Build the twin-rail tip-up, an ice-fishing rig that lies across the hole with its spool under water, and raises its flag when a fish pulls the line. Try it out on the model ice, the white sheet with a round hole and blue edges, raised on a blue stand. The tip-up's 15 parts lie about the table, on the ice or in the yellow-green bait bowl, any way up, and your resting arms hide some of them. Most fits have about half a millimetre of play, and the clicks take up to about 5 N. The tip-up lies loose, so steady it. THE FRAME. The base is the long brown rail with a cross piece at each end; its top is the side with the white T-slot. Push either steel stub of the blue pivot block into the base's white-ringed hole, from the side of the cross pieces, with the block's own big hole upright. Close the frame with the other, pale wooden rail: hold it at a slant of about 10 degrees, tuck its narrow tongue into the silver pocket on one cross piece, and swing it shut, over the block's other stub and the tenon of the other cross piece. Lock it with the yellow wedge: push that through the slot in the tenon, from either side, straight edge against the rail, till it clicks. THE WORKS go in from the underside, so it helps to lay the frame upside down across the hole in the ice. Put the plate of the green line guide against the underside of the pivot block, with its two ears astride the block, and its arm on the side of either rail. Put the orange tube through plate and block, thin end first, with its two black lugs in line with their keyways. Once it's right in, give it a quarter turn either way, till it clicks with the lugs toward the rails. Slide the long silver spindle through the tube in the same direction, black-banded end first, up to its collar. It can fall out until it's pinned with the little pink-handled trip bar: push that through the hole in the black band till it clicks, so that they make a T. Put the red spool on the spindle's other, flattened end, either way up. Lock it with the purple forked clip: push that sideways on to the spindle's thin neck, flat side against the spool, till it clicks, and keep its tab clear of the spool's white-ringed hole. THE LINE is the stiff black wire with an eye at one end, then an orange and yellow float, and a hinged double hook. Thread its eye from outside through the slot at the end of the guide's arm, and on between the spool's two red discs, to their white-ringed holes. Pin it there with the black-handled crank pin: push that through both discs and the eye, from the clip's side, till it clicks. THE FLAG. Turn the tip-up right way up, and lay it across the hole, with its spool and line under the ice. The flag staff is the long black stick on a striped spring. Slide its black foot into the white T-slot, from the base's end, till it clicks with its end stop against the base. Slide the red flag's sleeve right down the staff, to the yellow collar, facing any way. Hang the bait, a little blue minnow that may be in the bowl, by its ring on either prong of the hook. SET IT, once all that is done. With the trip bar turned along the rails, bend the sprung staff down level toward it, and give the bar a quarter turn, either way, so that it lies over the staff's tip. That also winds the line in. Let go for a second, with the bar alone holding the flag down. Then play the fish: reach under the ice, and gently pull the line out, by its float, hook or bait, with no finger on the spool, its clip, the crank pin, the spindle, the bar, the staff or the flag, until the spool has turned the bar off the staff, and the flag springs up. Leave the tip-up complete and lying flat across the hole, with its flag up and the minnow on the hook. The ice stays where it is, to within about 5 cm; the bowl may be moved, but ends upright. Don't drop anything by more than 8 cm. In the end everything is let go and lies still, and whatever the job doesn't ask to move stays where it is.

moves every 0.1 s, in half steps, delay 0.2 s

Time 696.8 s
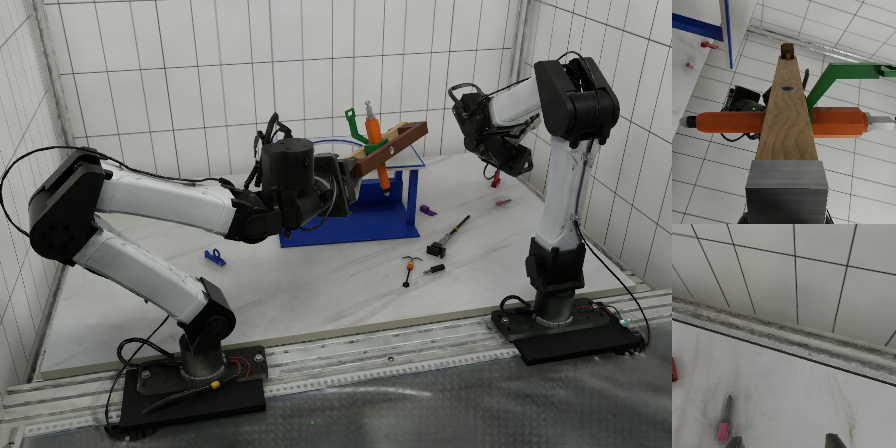C529 R603637567569552550555507417036 L508603492552501585478404515024

R467556538495506497500
R469556536495506495500
R482538527497506495500
R486536517497504493500
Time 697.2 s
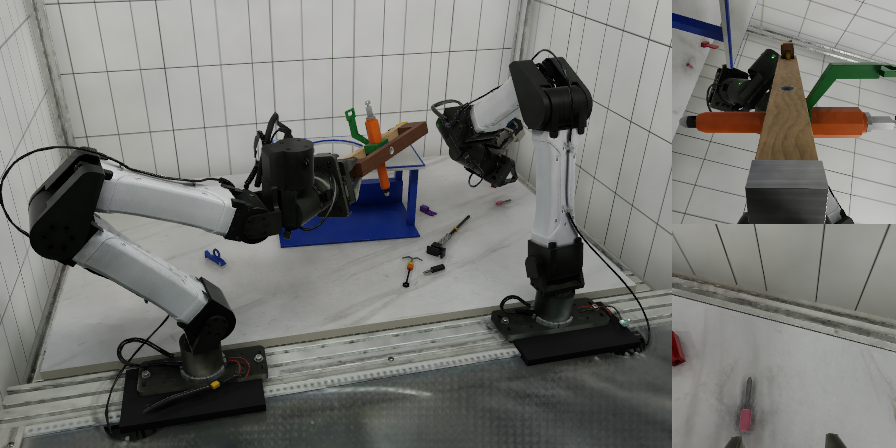C529 R597647573569554548554505416036 L508603492552501585478404515024

R489530514497504493500
R493522513497504493500
R491526514497504493500
R493526511497504493500
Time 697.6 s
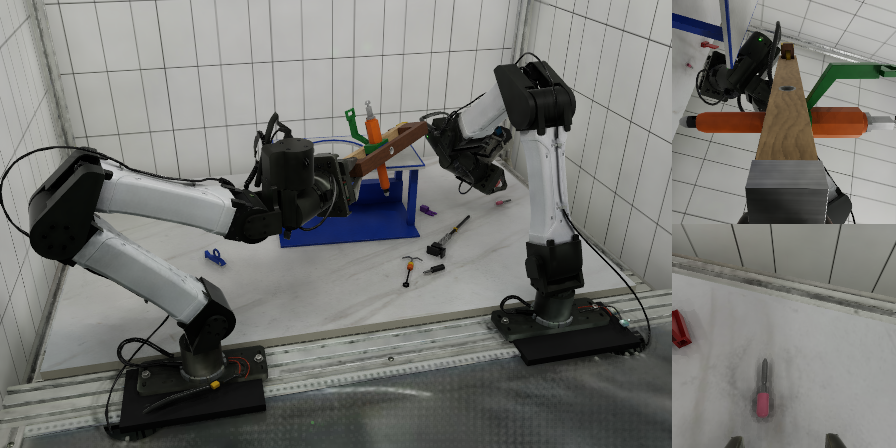C529 R594652575569555547554504416036 L508603492552501585478404515024

R493526511496504491500
R497520505496504491500
R499516504496504491500
R501514504496504491500
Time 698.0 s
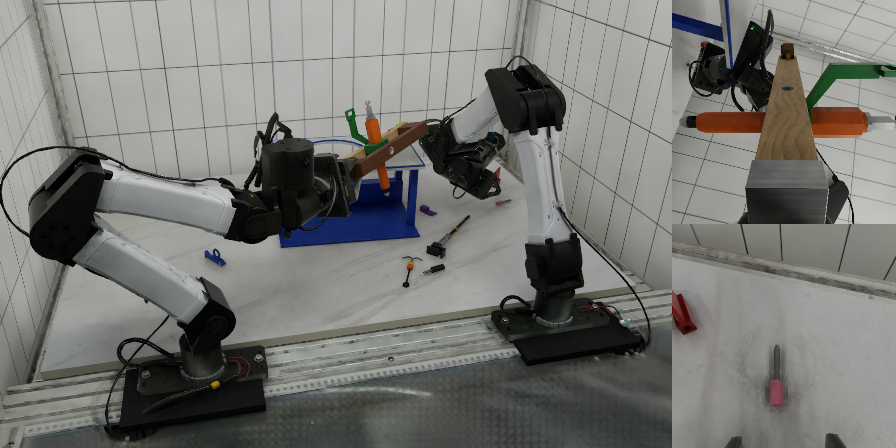C529 R592657577570555546553503415036 L508603492552501585478404515024

R501516504496502491500
R501520504496502491500
R500520502496502491500
R499518504496502491500
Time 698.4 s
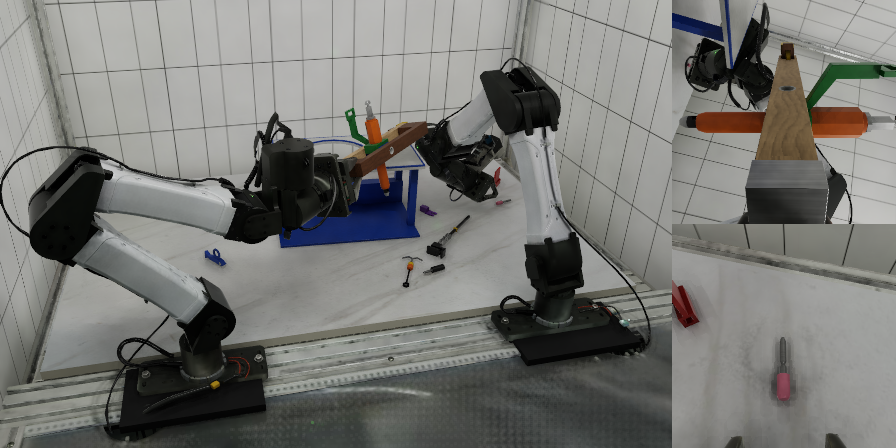C529 R591659578570555545553503415036 L508603492552501585478404515024

R501512506497502493500
R503506505497502493500
R505502503497502493500
R505502503497502493500
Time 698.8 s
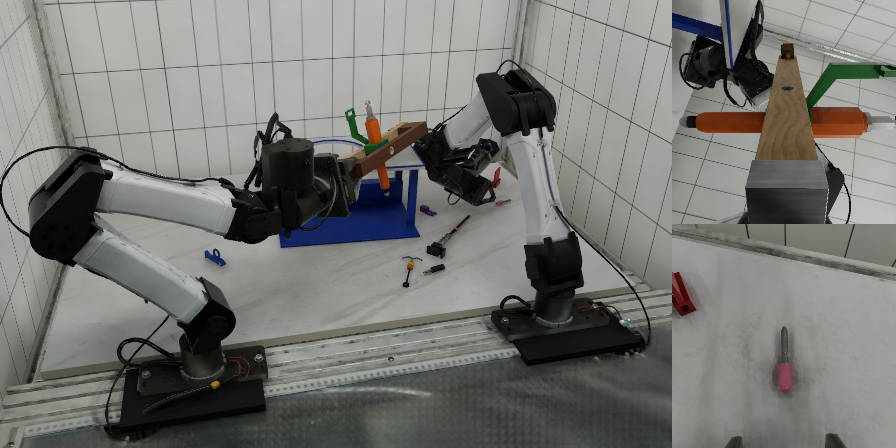C529 R590660578570555545553502415036 L508603492552501585478404515024

R506504501497502493500
R506504501498502491500
R506504501498502491500
R506504501498502491500
R506504501497502493500
R506506501497502493500
R506504499497502493500
R506502499497502493500
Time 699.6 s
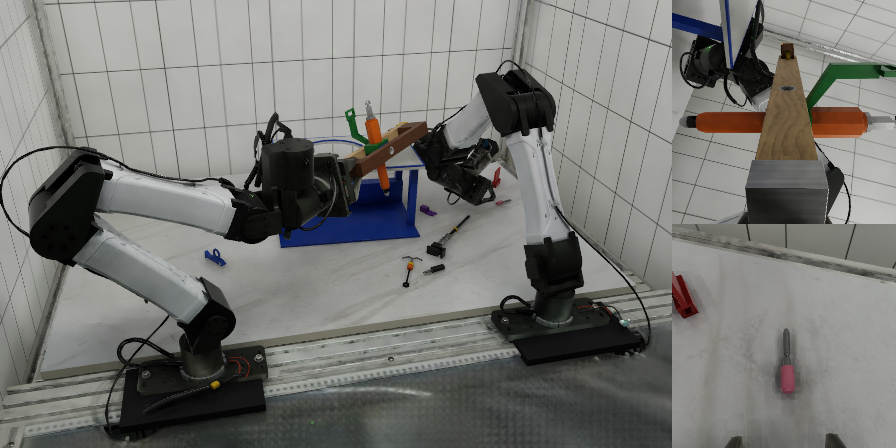C529 R590660579571555545553502415036 L508603492552501585478404515024

R504502499497502493500
R504502499497502495500
R504502499497502495500
R504502499497502495500
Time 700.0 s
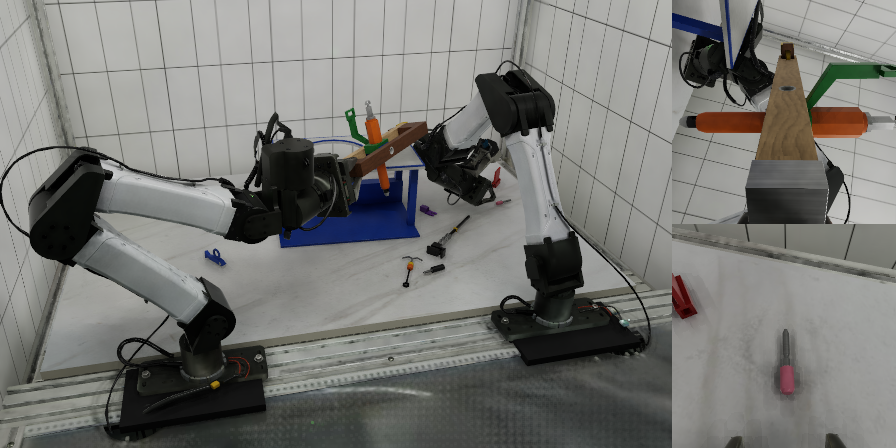C529 R590661579571554545552502415036 L508603492552501585478404515024

R504504499497500495500
R504504499495500495500
R504504499495500495500
R504504499495500495500
R504504499495500495500
R504504499495500495500
R505504497495500495500
R505502497
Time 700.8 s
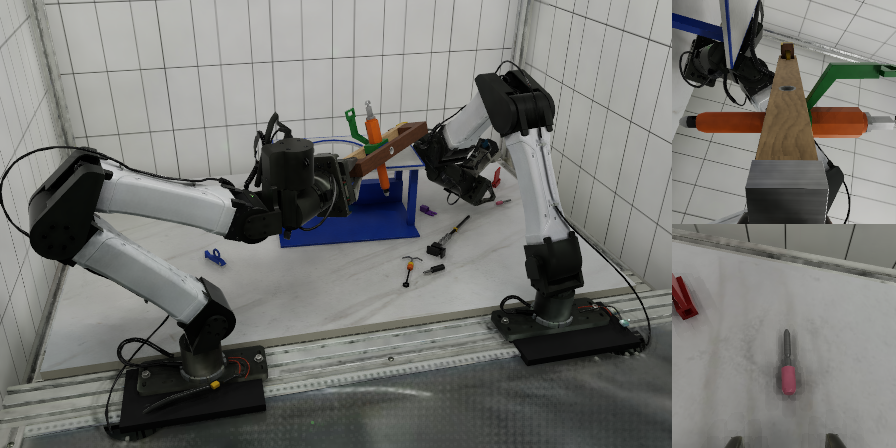C529 R590661579571554545552502415036 L508603492552501585478404515024

R505500497
hold
hold
R515508505
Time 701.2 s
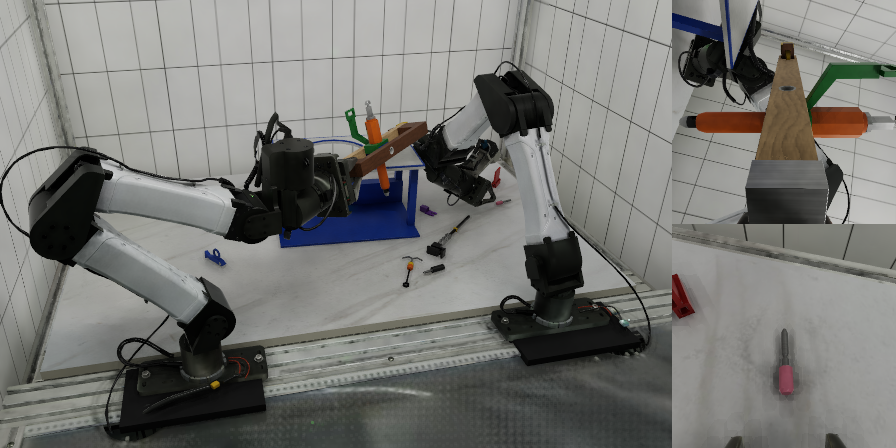C529 R590661579572554544552501415036 L508603492552501585478404515024

R528516512
R526516512
R530520513500498500500
R528524510
R527526508
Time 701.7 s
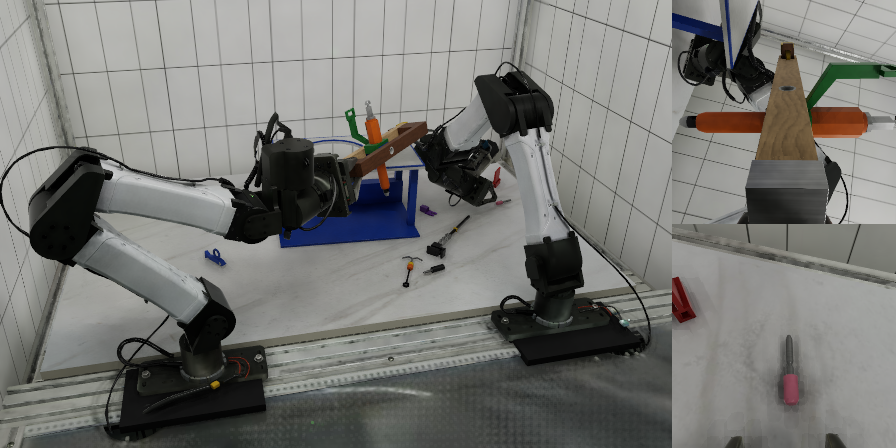C529 R592662581572553545553500415036 L508603492552501585478404515024

R521522509
R517520508
R515522507
R517524506
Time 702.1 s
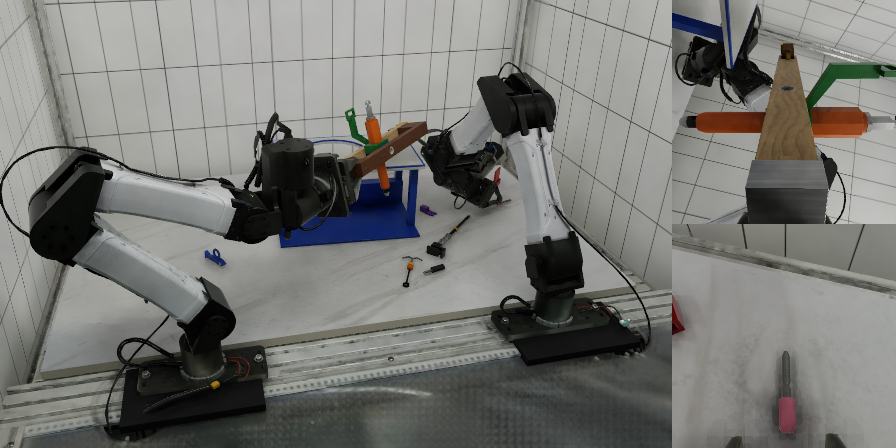C529 R595663582572552545553500415036 L508603492552501585478404515024

R520526504497498505500
R520526504497498505500
R512522503497498505500
R506522501497496505500
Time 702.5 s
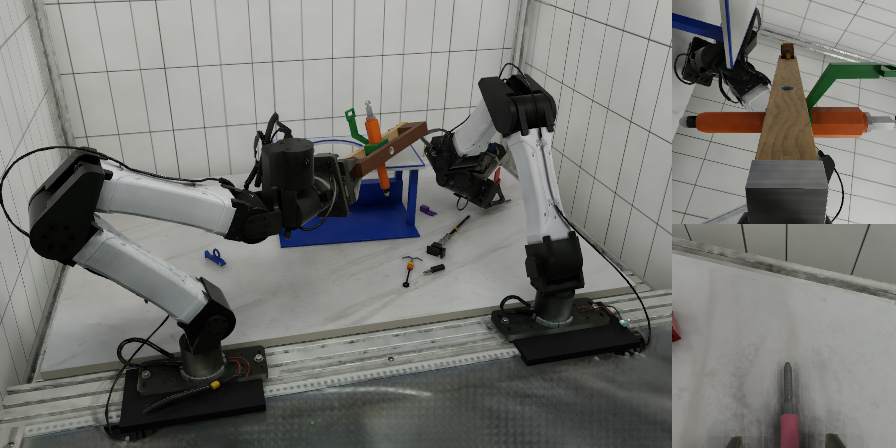C529 R598665583573552545553499415036 L508603492552501585478404515024

R502520498497496505500
R502518498499498506500
R502518498499498506500
R503516497499498506500
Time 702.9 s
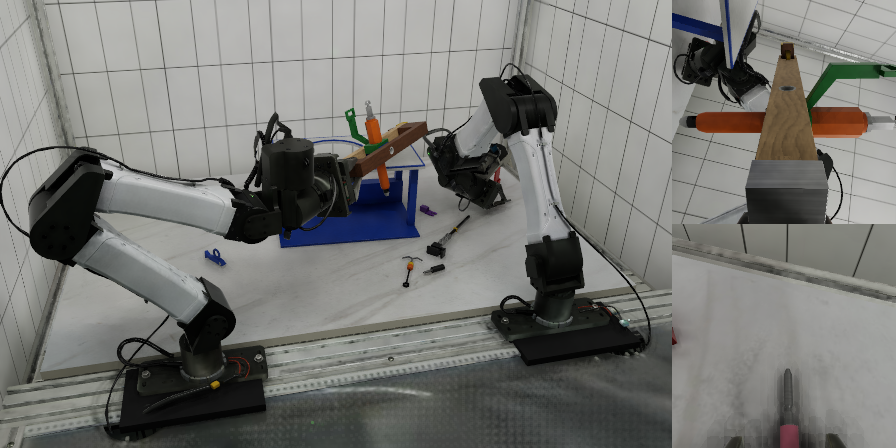C529 R598665584573552545553499415036 L508603492552501585478404515024

R503518497497498505500
R503518497497498505500
R503516497497498505500
R503516497497498505500
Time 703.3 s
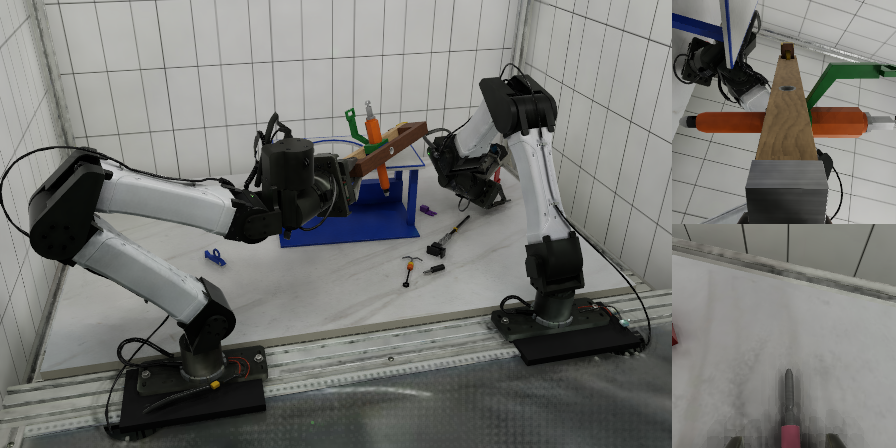C529 R598665584573552545553499416036 L508603492552501585478404515024

R503516497497498505500
R503516497497498505500
R503516497497498505500
R503514497499500506500
R502510498
R500506500
R500504500
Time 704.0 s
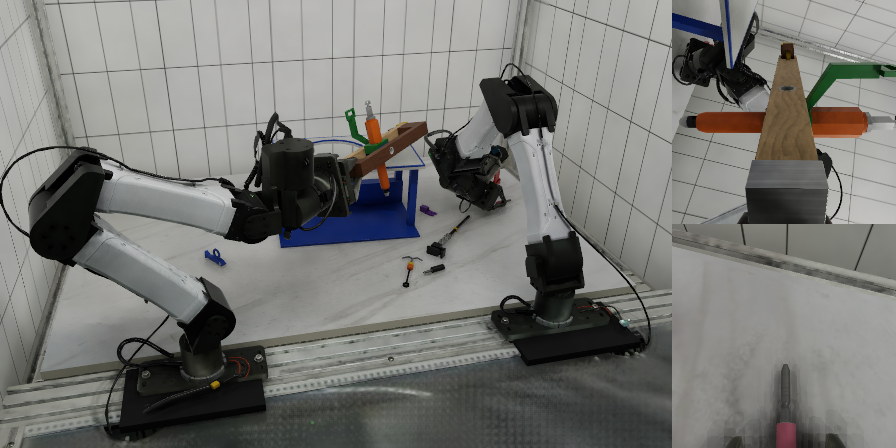C529 R599667583571554545554499416036 L508603492552501585478404515024

hold
hold
R500500500500500500464
R500496502500500500464
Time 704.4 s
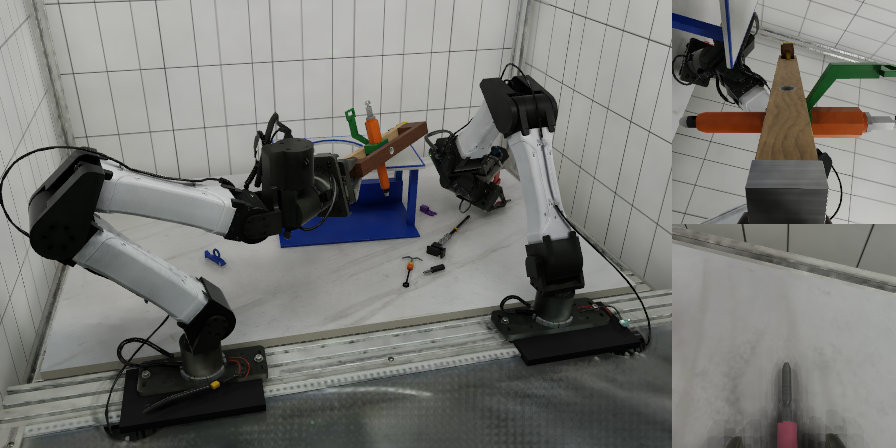C529 R598667583571554545554499416036 L508603492552501585478404515024

R500494502500500500486
R500494502500500500493
R500494502500500500493
R500496502500500500493
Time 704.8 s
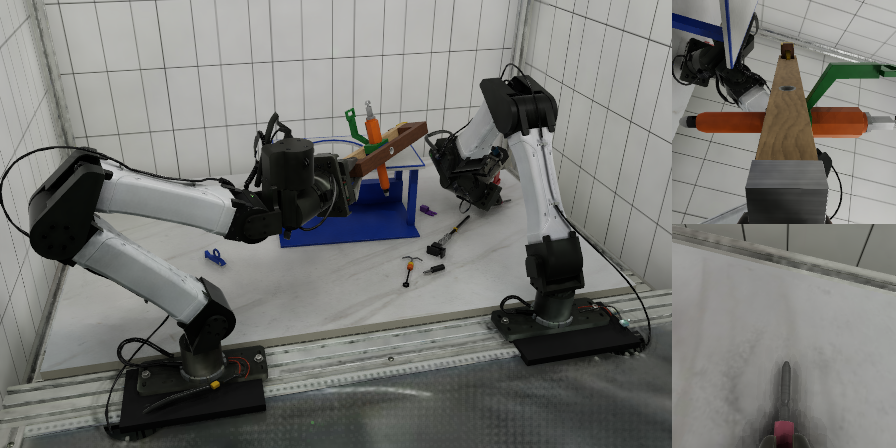C529 R599667583571554545554499416008 L508603492552501585478404515024

R500496502
R500496502
R500494502
R500496502
R500496502
R500494502
R500496502
R500496502
R500494502
R500494502
R500496502
R500496502
R500494502
R500496502
R500494502
R500494502
R500496502
R500496502
R500496502
R500494502
R500496502
R493474496
R487452493
R479434473498494508493
R475414457500488516493
R465412439502480527493
R459426427500474535493
R466456443496478528493
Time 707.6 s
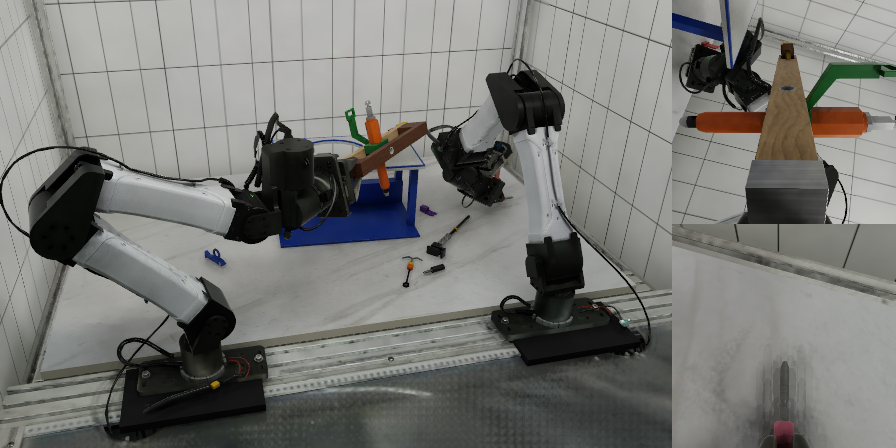C529 R598661579568558545556499417008 L508603492552501585478404515024

R462472440493474529493
R457478437491470533493
R454472422490466537493
R448458429495464542493
